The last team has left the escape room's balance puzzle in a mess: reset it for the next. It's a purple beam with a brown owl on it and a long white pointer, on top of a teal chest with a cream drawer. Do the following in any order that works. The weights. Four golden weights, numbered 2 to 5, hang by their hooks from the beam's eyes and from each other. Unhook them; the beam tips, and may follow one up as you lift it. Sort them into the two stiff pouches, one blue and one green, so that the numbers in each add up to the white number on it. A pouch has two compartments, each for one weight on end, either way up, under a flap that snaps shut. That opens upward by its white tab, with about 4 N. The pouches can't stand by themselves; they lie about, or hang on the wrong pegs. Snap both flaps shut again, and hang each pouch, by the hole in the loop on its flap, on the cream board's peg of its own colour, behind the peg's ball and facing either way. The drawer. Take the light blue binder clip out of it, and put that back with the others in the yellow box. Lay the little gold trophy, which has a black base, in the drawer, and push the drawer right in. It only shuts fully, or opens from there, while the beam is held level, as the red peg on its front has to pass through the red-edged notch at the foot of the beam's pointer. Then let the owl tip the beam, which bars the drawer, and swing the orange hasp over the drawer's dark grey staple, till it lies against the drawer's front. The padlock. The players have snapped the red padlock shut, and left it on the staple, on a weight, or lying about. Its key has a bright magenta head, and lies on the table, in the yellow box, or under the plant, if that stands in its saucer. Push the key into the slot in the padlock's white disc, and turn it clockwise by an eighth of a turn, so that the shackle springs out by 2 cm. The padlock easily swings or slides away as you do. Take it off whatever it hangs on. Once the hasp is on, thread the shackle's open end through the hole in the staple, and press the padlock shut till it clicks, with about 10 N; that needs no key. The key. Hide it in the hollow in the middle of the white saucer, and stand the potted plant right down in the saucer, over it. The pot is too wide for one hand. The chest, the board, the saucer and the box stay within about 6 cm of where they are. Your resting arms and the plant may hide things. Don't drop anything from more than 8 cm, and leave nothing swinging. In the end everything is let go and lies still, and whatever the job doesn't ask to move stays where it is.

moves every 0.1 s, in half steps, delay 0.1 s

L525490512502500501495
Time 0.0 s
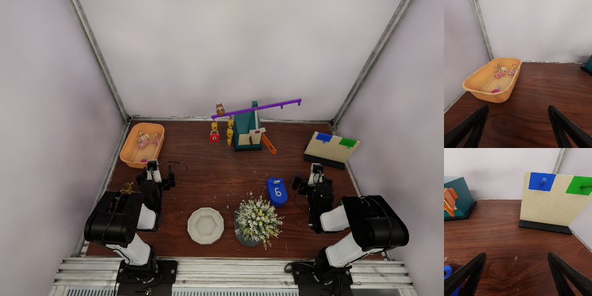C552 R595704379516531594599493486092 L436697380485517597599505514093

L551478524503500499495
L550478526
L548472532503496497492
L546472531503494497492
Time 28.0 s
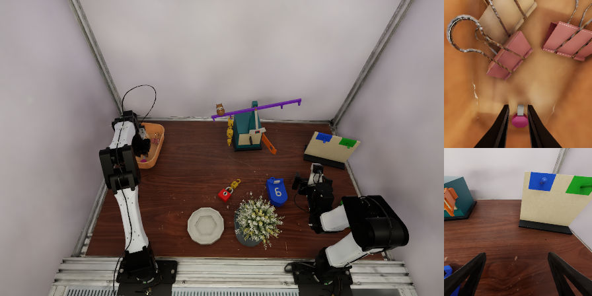C552 R595704379516531594599493486092 L409719411498599513600501507029

L507510494
L504508495
L501504496
hold
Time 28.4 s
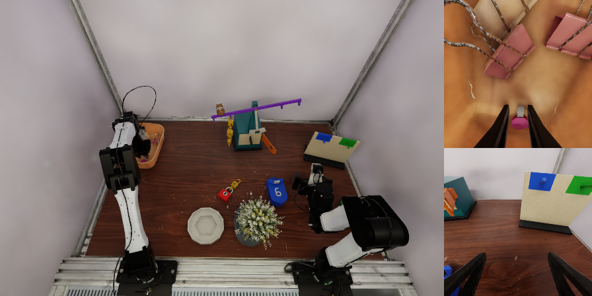C552 R595704379516531594599493486092 L409720410498599512600501508029

hold
hold
L500500500500500500472
L500500500500500500472
L500500500500500500490
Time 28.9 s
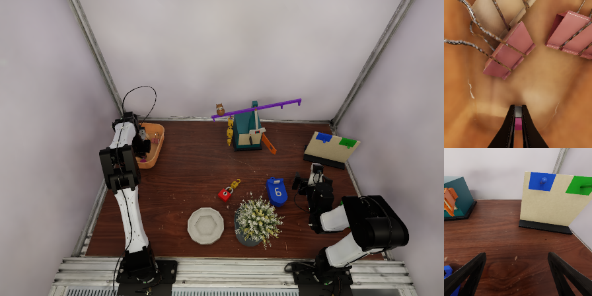C552 R595704379516531594599493486092 L409720410498599512600501508010

L500500500500500500492
L500500500500500500492
L500500500500500500492
L501484498
L501468496
L501454496
L501438496
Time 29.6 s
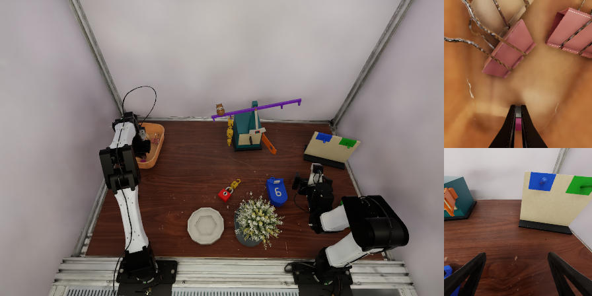C552 R595704379516531594599493486092 L409720409498599511600501508009

L500442500
L500454500
L501466498
L499466502
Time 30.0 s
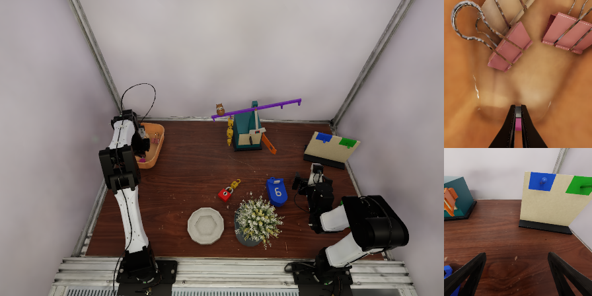C552 R595704379516531594599493486092 L409717409499600509600501508009

L499464504
L498464506506500502492
L497466507506500502492
L497470507506500502492
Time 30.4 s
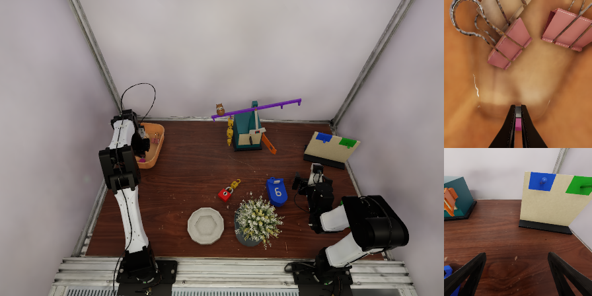C552 R595704379516531594599493486092 L409715409498600509600501508009

L499478504
L500486500
L500490500
L499494502
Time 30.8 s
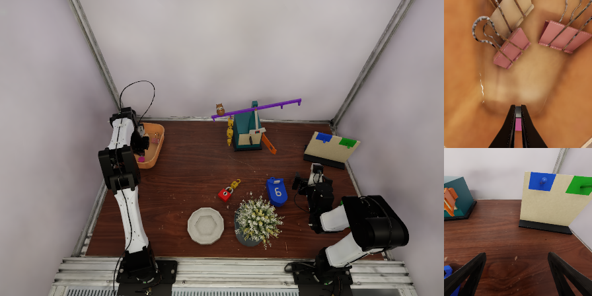C552 R595704379516531594599493486092 L409713409498599510600501508009

hold
hold
hold
R472488500500492506494 L513474505505492498492
R444476499499484513494 L522446509510484497492
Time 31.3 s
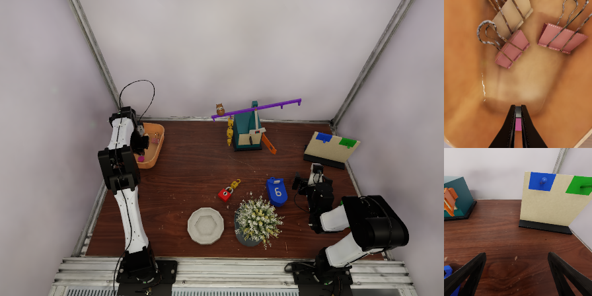C552 R595704379516531594599493486091 L409713409498599511600501508009

R437472501498482516500 L528436511510482496492
R430468502499480519490 L546428508514482493492
R426478503494478521490 L561436498511482487492
R414478500491474522495 L575444489510482480492
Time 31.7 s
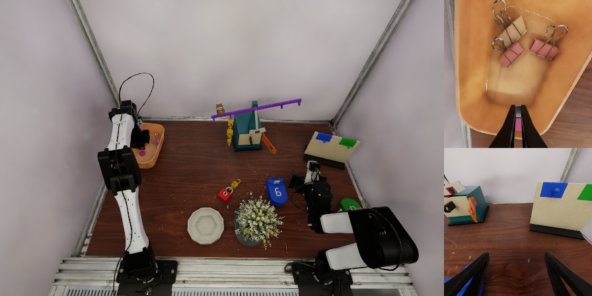C552 R586699379506530595600500494080 L413702411497598517599500516009

R437484501493480519500 L561472488505486483492
R437480501493480519491 L567484484504488480492
R432482499492478520491 L572490481503488477492
R414470500493474523495 L585486480506488474492
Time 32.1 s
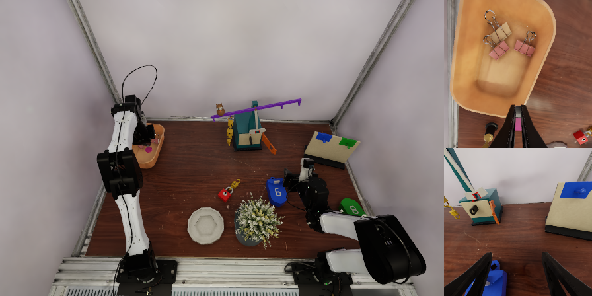C552 R576696379493533594600508505072 L422694408502598521597493523009

R433470501497480518500 L571484494509490478492
R433470501496480520491 L572478497511490477492
R430472498496478520491 L574480497512488475492
R415462498497474525495 L585482491510488474492
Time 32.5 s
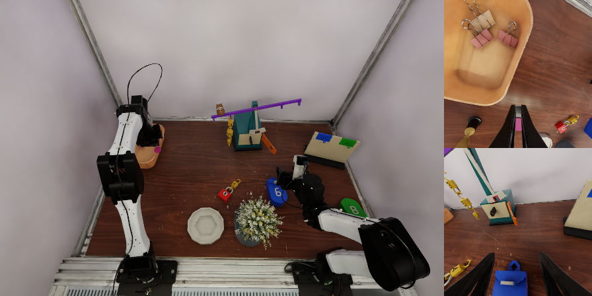C552 R565693379480533592597517515064 L433689405510596525595483528009

R434464499499478519500 L571486496509492478492
R433462501498478521491 L572482498511492477492
R427462499498478521491 L572482497511490477492
R410456499497474523495 L584480490510488474492
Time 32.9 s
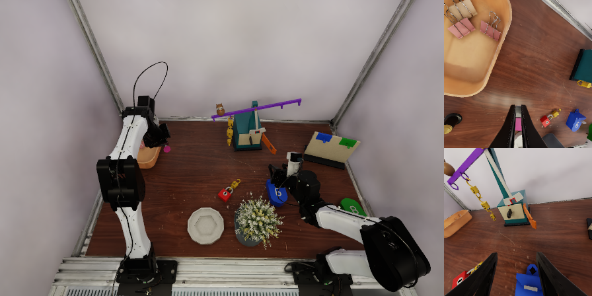C552 R554688379466531589593527526053 L444685402519593531590471532009

R429466500497478518500 L572484498511492478492
R434474499495478517490 L572480498511490477492
R430476498494478519490 L572482498510488476492
R413468498494472521495 L583480492510488474492
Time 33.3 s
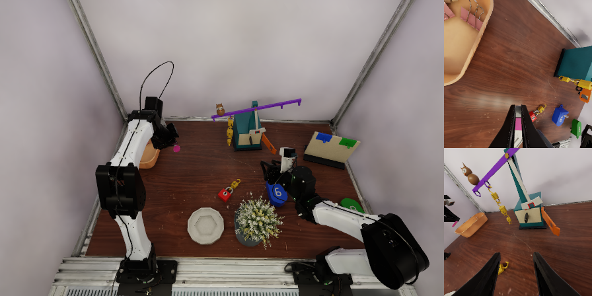C552 R544683379454528584587535535044 L455680399525590537586462535009

R430470498495478517500 L570484498509492478492
R432466499496478520491 L572480498511492477492
R426466496496476520491 L571480500512488475492
R411462497496472522495 L584478495511488472492
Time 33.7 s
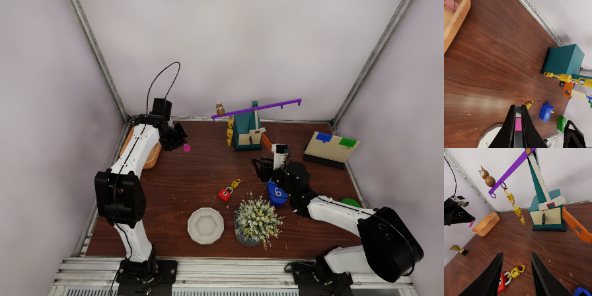C552 R534679379445526579580542542038 L464676397531585542581453536009

R428464497499478519500 L571482500511492478492
R432458497501478520492 L570478502511490477492
R434458497501478520492 L571482500510488474492
R423454498502476522500 L583480497511486472492
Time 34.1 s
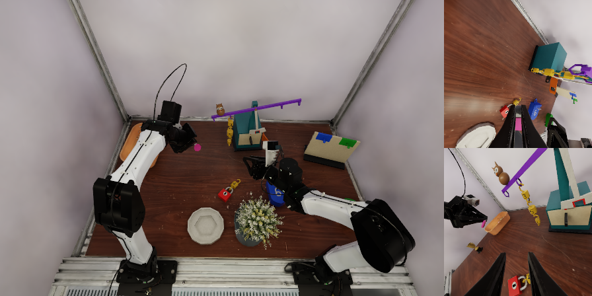C552 R524676379435523572572550549030 L475671395538580547574443537009

R439460497502480518500 L566484501509490478492
R461468495503486514500 L567486505510484474492
R480476496503492510500 L567492505507478471492
R486480499503494508500 L563500504507478473492
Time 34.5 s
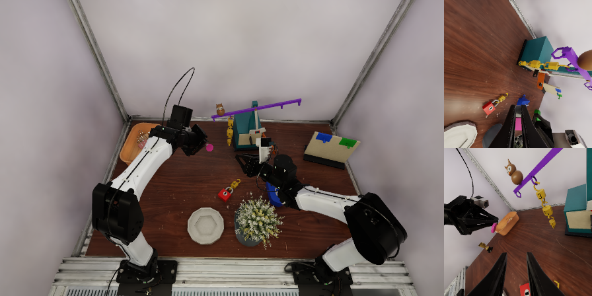C552 R517673379428519567564555553028 L487668391545573551564434539009

R487482499502496505500 L568500503506480468492
R487484499503496503500 L556500510506478468492
R489486500 L547504512504478469492
R492492499 L537500515505482476492
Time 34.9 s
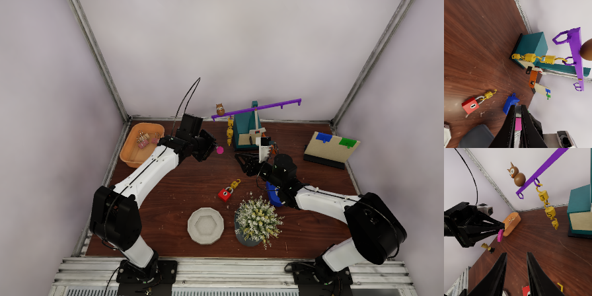C552 R516671379427517566563556555028 L496669389549568555551427545009

R496498499 L533498515506484479492
L528500511506486481492
L527502509505488483492
L525504508504490484492
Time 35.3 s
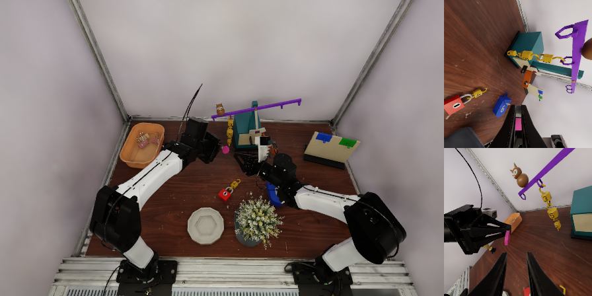C552 R515671379426516566562556555028 L500669389551563558540423549009

L524504510504492484492
L523506507505492487492
L521506506505492487492
L517504507506496491492
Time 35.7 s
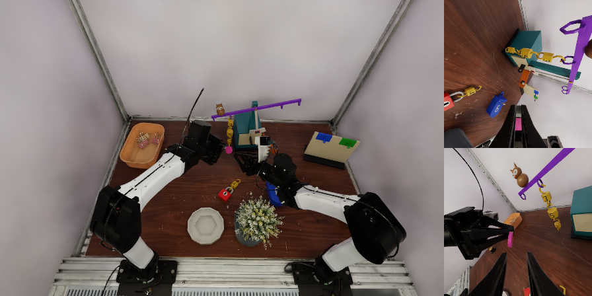C552 R515671379426516566562556555028 L503670389552560560533421551009

L512500509505498493492
L507500509506498496492
L507502509505498498492
L505502509505500498492
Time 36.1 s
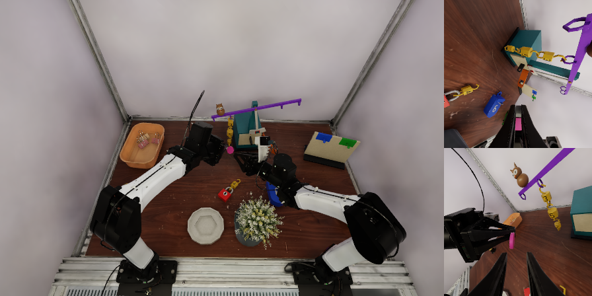C552 R515671379426516566562556555028 L504670389552559561531420552009

L508504507505500498492
L507504505
L506508502
L504506501
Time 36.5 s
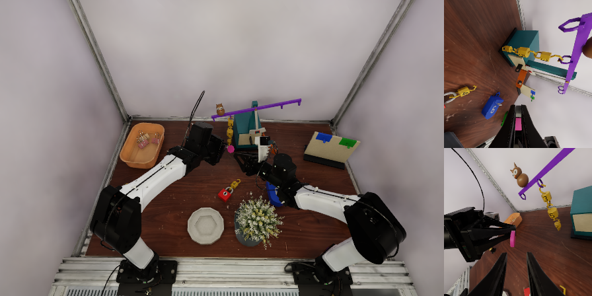C552 R515671379426516566562556555028 L505669389553557563529418550009

L501506503
L499506502
L500508500
L500508500
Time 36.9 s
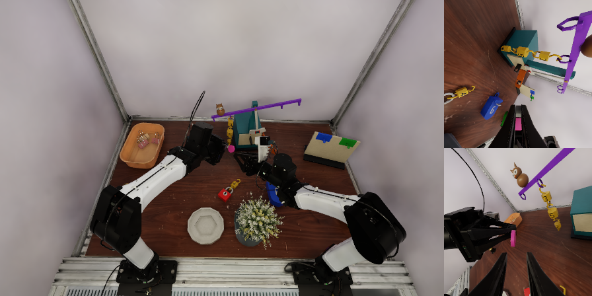C552 R515671379426516566562556555028 L505669389553557563529418549009

L500508500
L500508500
L500508500
L500508500
L500508500
L500506500
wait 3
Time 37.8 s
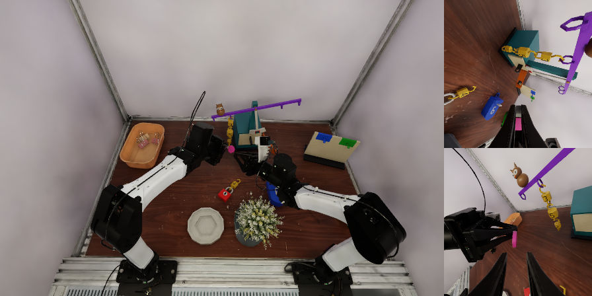C552 R515671379426516566562556555028 L505670390553557563529418550009

hold
R495492502499504497500
R488482504500506496500
R482486512500506496500
R486494520500506496500
R492510525498506495500
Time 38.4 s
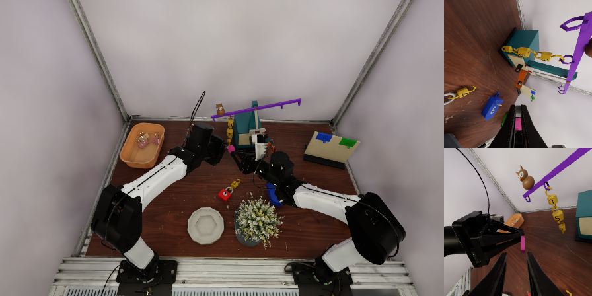C552 R512666380426515566562555556028 L505670390553557563529418550009

R496522520496506494500
R496524516496504494500
R494520515496504494500
R491514518
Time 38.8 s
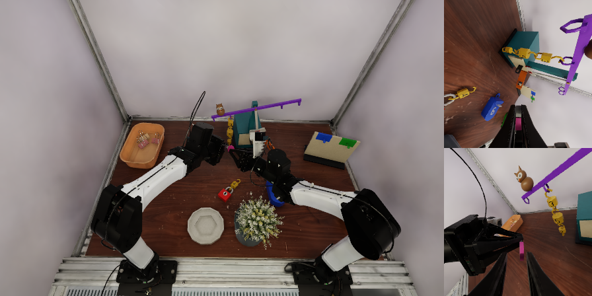C552 R511668382427517567563555555028 L505670390552557563529418550009

R491512518
R491514518
R495516513
R499514508
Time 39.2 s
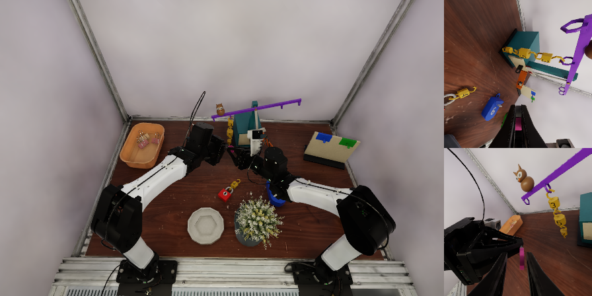C552 R509668384428517567563555555028 L505670390552557563530418550009

R502512505
R502510505
R503510503499502497472
R502510505499502497472
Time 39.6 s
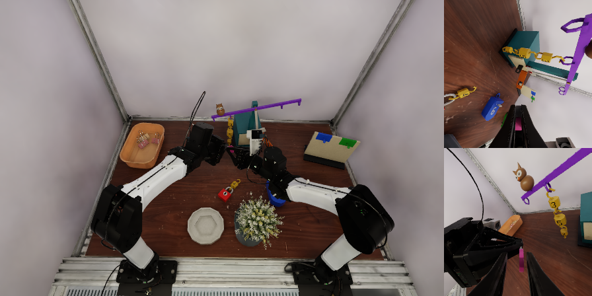C552 R509669384428517567564555554020 L505670390552557563530418550009

R499508502501500498489
R494502498500498500495
R496502499500498500495
R496502499500498500495
R496502499
R496502499
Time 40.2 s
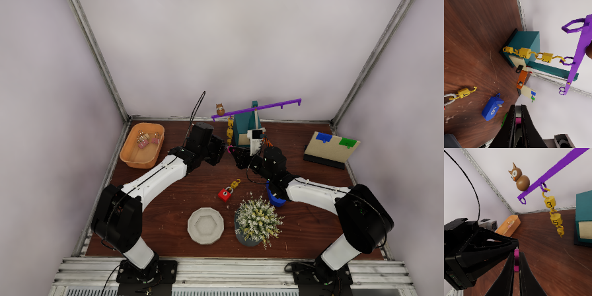C552 R509670385429518568565555553005 L504670390552558563530419550009

R497502497
hold
R497502497
R497502497
R497502497
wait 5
L501498498501502498516
L501498498501502498516
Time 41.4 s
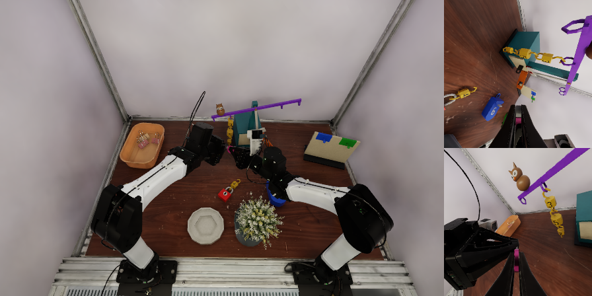C552 R509670385429518568565554553005 L504670390552558563530419550010

L500498500500502500513
R510498506
R509498506
R509498506
R509498506 L489488489
R507498505 L478476478
R506498502 L468466466
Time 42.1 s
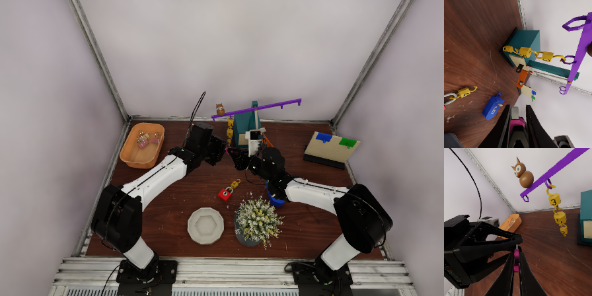C552 R508670384428518567564554554005 L504670389553558562530419550024

R506498502 L461458458
R505500504 L470470467
R505498504 L475494481
R505498504 L481516494496496505500
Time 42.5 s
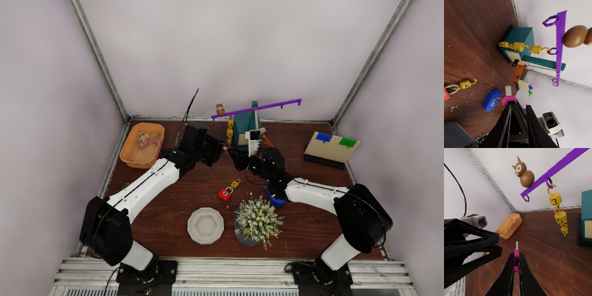C552 R508670384428519567564554554005 L502662384556554563529416547024

R504498501 L481524499493494506500
L483518500496494505500
L482514502496494505500
L485512500497494503500
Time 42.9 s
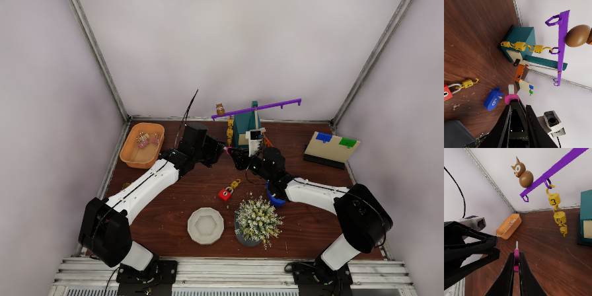C552 R508670384428519567564554554005 L502664383555556562530418548024

L488506502
L493502501
L495498502
L497496501
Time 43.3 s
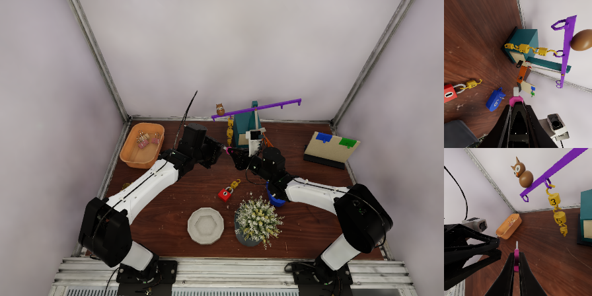C552 R508670384428519567564554554005 L501665383554557562530419549024

L497496501
L500496500
hold
hold
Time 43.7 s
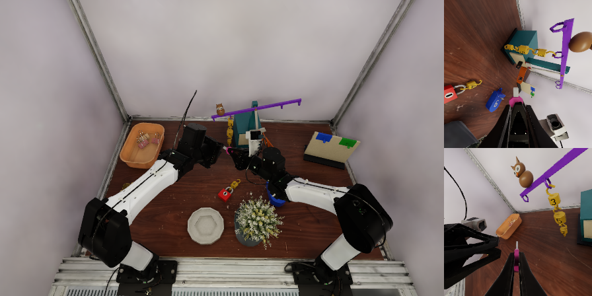C552 R508670384428519567564554554005 L500665383553557562530418549024

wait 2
R500500500504496491495 L484518485502510501500
R501500498506490479495 L469538470501520503500
R501500498507488477495 L468538468503522503500
R498494499509484473495 L473536465509530499495
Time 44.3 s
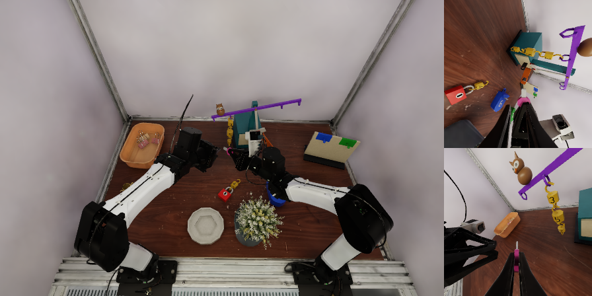C552 R509672384428522566566551554005 L495670380553559560532420551024

R495492496510480470495 L481534462516536498495
R491496494511478468495 L477538461516538498500
R492500493511476461495 L482538465525544497500
R495506491511472457495 L487536469535548494500
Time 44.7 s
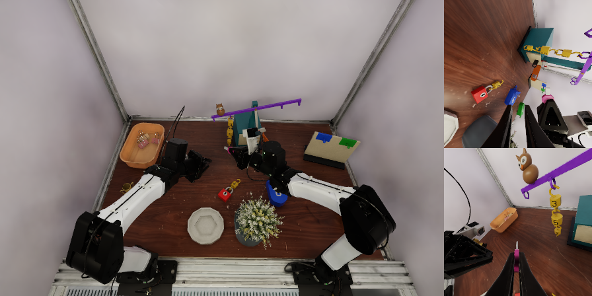C552 R509671385428530563569540560005 L488679374559559555538420546019

R496508490510470452495 L492536471542550491494
R498510488510468448495 L500528474548552489494
R497518486509468445495 L504518480553552487494
R497524486507466445495 L504516484555552485500
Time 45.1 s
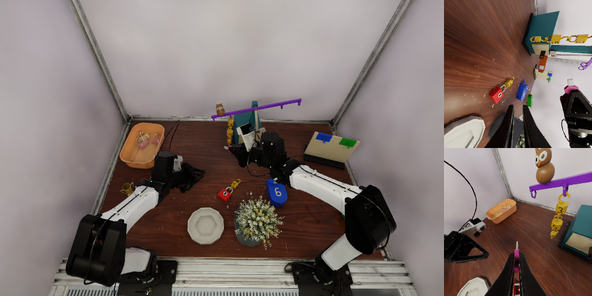C552 R509669385429541557568522570005 L483690369570551550542414529013

R499536487505466444495 L503524482554550489500
R501546487503468443495 L505526476554552489500
R501554487500468442495 L507524471555552492500
R503554486500468440495 L509526467554554494500
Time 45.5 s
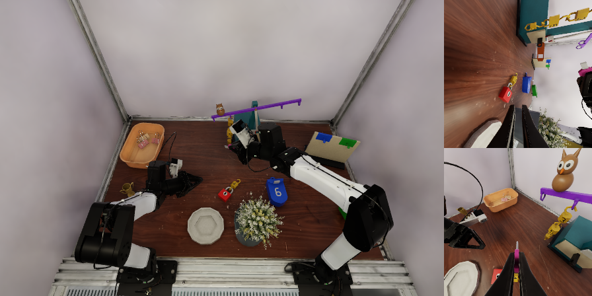C552 R509667385433553551561501579005 L481698366581539544542409504011

R504550489502470441495 L511530461552554499495
R505550487502470441495 L513534458551554503495
R504556480501466442495 L513538451546552503494
R501560475501462444495 L511542451541550506500
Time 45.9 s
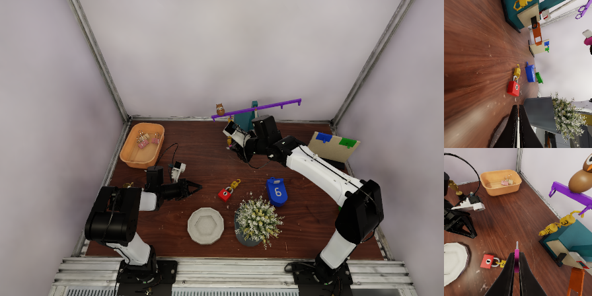C552 R510669385442567546549483586005 L481705361589533533541412477001

R501568470497458447495 L510526463530538501500
R498570467496454451495 L509508478520526497500
R496572462493452454495 L506496490513518494500
R495574457491450458495 L505494493507512494500
